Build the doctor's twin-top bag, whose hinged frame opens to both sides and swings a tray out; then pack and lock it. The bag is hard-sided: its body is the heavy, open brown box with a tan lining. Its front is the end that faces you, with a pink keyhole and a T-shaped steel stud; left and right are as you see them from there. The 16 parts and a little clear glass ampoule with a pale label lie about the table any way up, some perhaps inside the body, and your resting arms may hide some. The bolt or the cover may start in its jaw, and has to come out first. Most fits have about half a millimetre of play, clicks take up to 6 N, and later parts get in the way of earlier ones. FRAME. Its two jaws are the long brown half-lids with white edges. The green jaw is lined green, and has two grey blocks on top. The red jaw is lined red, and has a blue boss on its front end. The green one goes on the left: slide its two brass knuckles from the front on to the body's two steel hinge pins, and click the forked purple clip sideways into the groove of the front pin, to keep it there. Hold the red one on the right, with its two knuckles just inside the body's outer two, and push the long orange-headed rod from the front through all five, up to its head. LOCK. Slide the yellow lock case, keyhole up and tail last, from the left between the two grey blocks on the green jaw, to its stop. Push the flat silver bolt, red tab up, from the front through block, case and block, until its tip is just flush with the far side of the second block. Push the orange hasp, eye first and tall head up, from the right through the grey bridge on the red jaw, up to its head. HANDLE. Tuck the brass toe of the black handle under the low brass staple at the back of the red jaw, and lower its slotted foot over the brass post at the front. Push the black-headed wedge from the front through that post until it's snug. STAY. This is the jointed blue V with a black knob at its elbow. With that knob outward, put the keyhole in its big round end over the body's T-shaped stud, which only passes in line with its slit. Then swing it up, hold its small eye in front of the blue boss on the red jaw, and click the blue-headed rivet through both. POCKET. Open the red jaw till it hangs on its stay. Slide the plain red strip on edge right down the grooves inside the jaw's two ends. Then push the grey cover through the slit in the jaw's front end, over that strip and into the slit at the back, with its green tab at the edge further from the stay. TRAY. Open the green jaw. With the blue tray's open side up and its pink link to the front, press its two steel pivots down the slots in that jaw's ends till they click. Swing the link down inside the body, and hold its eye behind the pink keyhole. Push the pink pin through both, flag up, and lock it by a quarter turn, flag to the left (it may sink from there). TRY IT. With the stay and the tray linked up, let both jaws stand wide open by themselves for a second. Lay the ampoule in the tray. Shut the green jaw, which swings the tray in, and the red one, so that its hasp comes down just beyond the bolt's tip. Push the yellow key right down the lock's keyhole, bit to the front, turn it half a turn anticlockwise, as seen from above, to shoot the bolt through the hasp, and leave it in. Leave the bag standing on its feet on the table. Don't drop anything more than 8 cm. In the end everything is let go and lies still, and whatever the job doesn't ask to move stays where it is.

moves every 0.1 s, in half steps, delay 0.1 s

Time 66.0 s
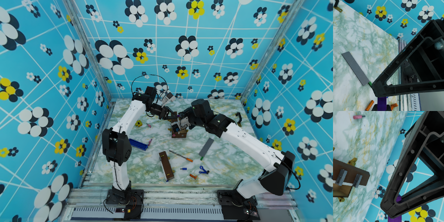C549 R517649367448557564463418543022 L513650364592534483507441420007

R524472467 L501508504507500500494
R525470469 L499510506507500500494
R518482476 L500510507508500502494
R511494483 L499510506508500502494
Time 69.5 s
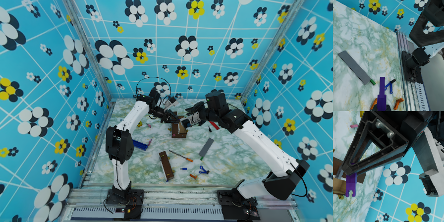C549 R525639363437555555469417547022 L516657361590535474496448414007

R509588456472456530500 L511570459504530499494
R507570452483458535500 L509558458503526498494
R505558453490462535500 L506548462503524498494
R505556456493466533500 L506552465499520498494
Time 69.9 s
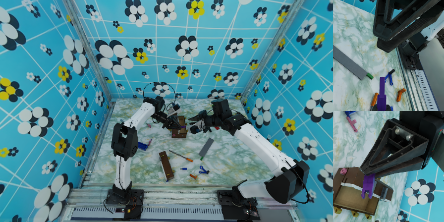C549 R530655359425555536470423556022 L519665355586536463483453414007

R507558460496470531500 L504560469497520499494
R510566460496472531500 L504566469496518498494
R505544468499478524500 L501550476494512499494
R505542471501480523500 L500550481494508502494
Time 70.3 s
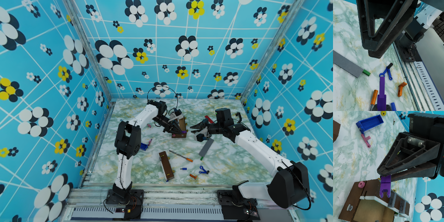C549 R533667353415547525474423558022 L520673352583535456473456414007

R504540473503482522500 L500548488494504502494
R510552472499484520500 L500552493494504502494
R510548475499486517500 L499552496494502502494
R498536479500486514500 L501546497494502502494
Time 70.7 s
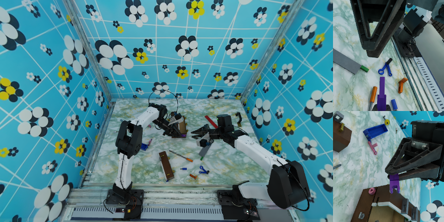C549 R534674350411540520477421557022 L520678350582535454471456415007

R493534483499488513500 L501540497494500502494
R490536485498490511500 L501536497494500502494
R490540485496490508500 L501534497492500503494
R492536488492492505500 L501528497492500503494
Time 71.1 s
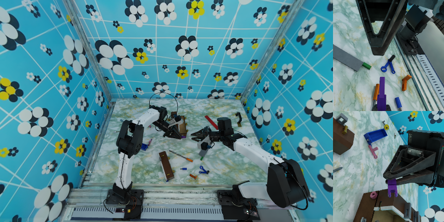C549 R534678348408535518480418554022 L520683350582535454471457415007

R488528489492494505500 L501528497492500503494
R484526487491494504500 L499528496491500504494
R481528486491494504500 L499528496491500504494
R482530490489496502500 L498528494491500504494
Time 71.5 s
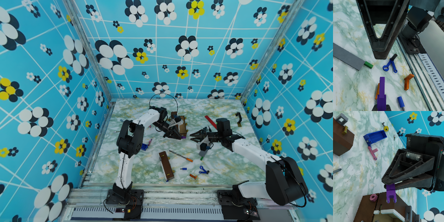C549 R532678349407533518480417552022 L520684350582535454470458414007

R489530490488496500500 L498524494491500504494
R495530492488498500500 L498520494491500504494
R500530493487500499500 L498518494491500504494
R500530493487500499500 L498518494491500504494
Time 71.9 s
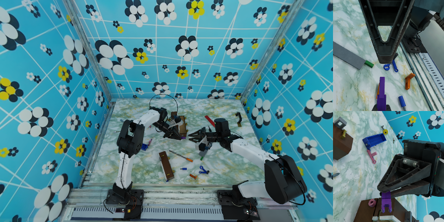C549 R531678348407532517481417552022 L520685350582535454470458414007

R502532492487498499500 L498518494491500504494
R501532490489498498500 L498518494491500504494
R501532490489498498500 L498518494489500505494
R501530490489498498500 L498518494489500505494
R501530490489498498500 L498516494489500505494
R501530490489498498500 L498516494489500505494
R501530490489498498500 L498516494489500505494
R501530490489498498500 L498516494489500505494
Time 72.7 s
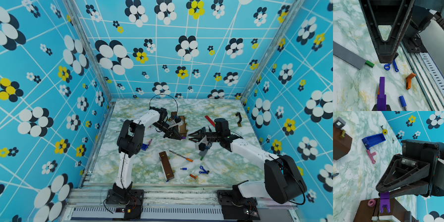C549 R530678349407532517481417552022 L520686350582535454470458414007

R501528490490498499500 L498516494491500504494
R502518492493498500500 L498514494491500504494
R501506494 L497512492491500504494
L497510492491500504494
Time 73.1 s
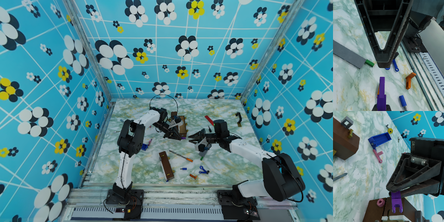C549 R531682348407534515480419556022 L520686350582535454470457415007

L497510492491500504494
L497510492491500504494
L497508492491500504494
L497510492491500504494
L498508494492500503494
L498506494494500502494
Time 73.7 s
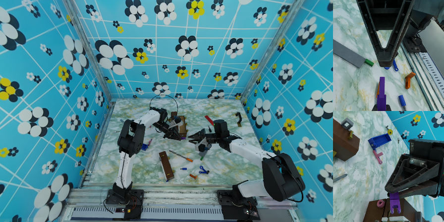C549 R531682347407534514480419556023 L520687350582535454471456415007

L498504494494500502494
L498504494494500502494
L498504494494500502494
L498504494494500502494
L498504494494500502494
L498504494
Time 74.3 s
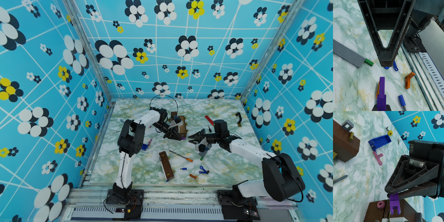C549 R531682347407533514480419556023 L520687350582535454471455415007

L499504496
hold
hold
hold
